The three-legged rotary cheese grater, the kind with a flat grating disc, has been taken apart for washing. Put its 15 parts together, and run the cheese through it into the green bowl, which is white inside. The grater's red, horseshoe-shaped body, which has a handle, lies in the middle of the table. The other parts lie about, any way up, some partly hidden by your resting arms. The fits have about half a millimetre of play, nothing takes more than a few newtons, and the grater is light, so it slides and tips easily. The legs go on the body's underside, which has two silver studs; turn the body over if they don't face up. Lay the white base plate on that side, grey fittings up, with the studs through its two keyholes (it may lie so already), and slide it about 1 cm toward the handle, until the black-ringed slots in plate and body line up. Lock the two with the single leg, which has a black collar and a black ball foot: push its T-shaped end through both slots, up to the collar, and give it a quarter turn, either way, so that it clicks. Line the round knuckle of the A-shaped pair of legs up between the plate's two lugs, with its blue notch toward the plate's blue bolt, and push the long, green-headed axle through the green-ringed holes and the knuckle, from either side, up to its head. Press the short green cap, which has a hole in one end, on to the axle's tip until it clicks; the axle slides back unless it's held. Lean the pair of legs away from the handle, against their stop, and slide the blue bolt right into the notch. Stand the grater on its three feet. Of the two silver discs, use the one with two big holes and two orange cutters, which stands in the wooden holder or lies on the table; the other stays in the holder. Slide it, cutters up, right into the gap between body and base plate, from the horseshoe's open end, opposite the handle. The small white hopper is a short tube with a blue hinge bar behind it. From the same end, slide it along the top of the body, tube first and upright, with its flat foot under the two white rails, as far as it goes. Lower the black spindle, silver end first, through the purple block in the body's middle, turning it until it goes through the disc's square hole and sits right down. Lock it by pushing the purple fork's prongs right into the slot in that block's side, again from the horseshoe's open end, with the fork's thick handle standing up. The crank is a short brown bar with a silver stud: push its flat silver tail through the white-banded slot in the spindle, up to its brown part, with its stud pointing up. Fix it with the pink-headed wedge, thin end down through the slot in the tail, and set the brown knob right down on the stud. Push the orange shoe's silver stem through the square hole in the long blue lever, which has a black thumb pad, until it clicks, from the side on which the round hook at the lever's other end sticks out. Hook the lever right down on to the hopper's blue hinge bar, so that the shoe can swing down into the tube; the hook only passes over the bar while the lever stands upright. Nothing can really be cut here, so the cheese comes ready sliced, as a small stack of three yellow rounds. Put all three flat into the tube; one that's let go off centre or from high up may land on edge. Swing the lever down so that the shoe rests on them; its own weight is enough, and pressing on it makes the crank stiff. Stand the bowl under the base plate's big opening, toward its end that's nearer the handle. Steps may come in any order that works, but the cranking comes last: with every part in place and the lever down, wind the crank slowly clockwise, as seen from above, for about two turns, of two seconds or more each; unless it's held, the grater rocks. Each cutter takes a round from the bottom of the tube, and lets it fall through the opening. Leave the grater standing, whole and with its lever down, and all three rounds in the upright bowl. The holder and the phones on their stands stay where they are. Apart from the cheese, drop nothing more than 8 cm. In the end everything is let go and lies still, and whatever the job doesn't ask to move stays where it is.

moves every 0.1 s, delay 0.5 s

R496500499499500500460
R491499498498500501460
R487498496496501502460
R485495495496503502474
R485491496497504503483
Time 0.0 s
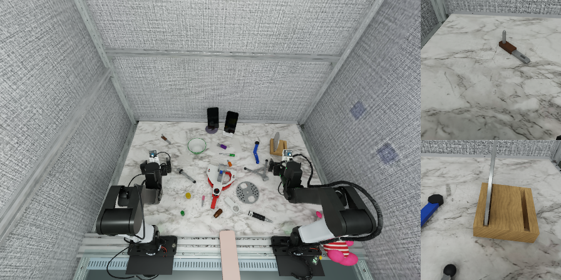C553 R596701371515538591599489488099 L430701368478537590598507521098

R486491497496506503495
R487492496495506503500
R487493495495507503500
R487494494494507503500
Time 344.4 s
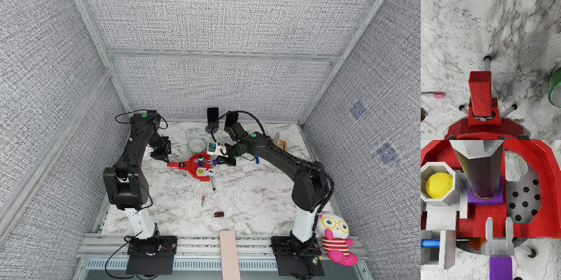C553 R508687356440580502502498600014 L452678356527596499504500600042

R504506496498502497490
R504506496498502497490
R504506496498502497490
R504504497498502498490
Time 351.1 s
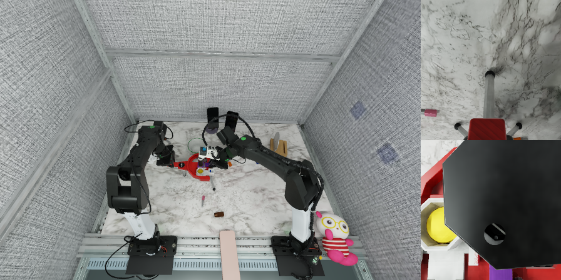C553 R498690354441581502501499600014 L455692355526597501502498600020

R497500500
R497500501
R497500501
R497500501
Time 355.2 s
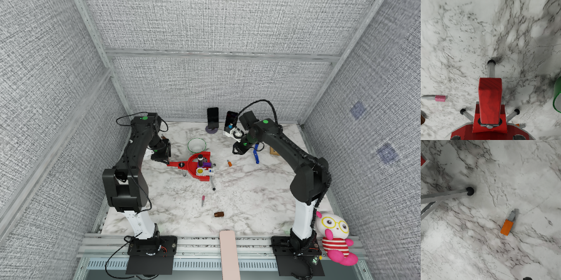C553 R534685374468593517570512570026 L452680355526597500503500600036

R544509493487519489500
R541508491487518490500
R538507489488516491500
R539506492488516491500
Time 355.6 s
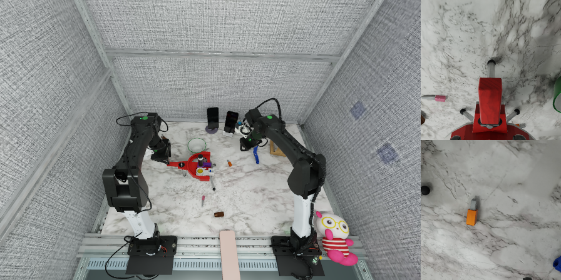C553 R546689380479597515586510550026 L452680355526597500503500600036

R534506489489512492500
R532505487489511492500
R529504485489510492500
R528503487490509493500
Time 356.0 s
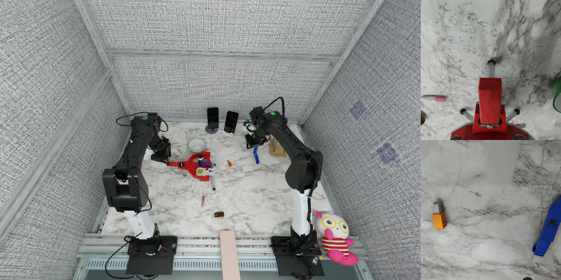C553 R554691384487598512594508533026 L452680355526597500503500600036

R528504487490508493500
R528504486490508493500
R526503486490508493500
R526503486490507493500
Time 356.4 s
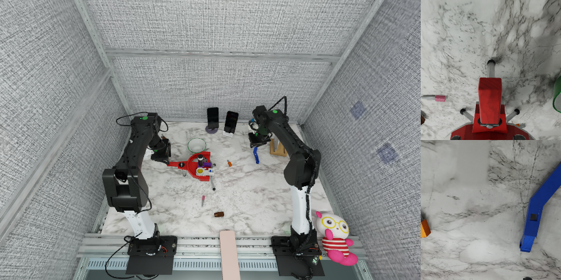C553 R559693386492599509597506522026 L452680355526597500503499600036

R525502485491506494500
R523502483491505494500
R520501483491503495500
R518501483492502495500
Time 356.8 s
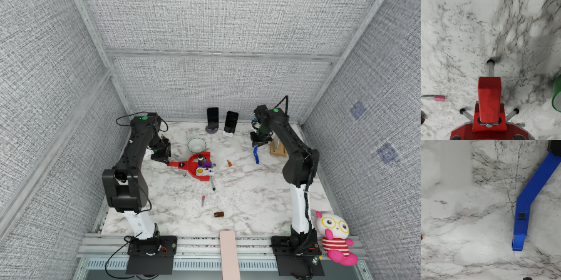C553 R562694387494600508599504515026 L452680355526597500503499600036

R517500483492502495500
R517501483492502495500
R515500484493501496500
R511500488494501497500
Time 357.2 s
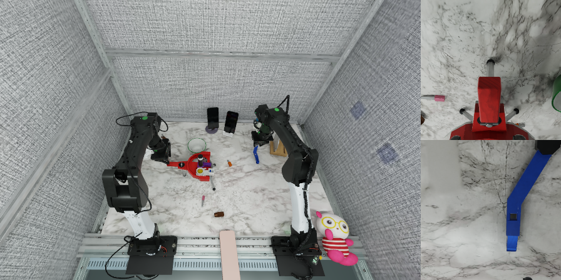C553 R564694388496600507599503511026 L452680355526597500503499600036

R505500491496500498500
R501500494
R499500498
hold
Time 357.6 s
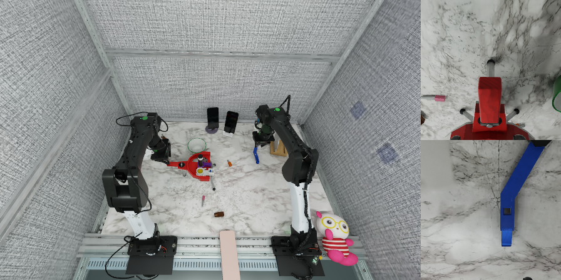C553 R567694386499600503600501509026 L452680355526597500503499600036

hold
hold
hold
hold
